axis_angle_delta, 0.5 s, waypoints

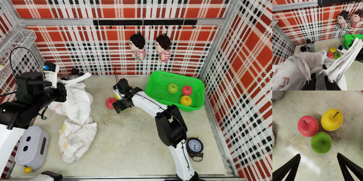R 430 9 91, 38 29 -88, 60 -80 -1, 91. L 328 240 383, 87 -12 -48, -14 -99 -1, 16. Camera -121 -64 889, 64 -1 -77, -1 -100 0

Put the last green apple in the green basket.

right position: 2.8 1.2 -5.8; rotation: 0.00 -0.78 -0.62 0.9; gripper: 9.2
left position: 0.0 0.0 0.0; gripper: 0.0
